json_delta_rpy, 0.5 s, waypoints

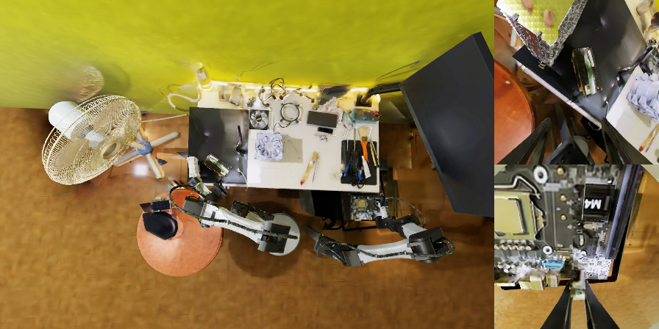R 224 -467 419, 6 3 -100, 41 -91 0, 18. L 69 429 731, 49 19 -85, 81 -46 36, 69. Camera 124 300 1834, 8 3 -100, 37 -93 1

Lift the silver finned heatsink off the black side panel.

{"right": {"position": {"x": 0.0, "y": 2.4, "z": 3.0}, "rotation": {"roll": 0.5, "pitch": -0.9, "yaw": -0.3}, "grip": 0.00}, "left": {"position": {"x": -15.2, "y": 72.7, "z": -2.9}, "rotation": {"roll": 39.8, "pitch": -10.8, "yaw": -20.2}, "grip": 0.76}}
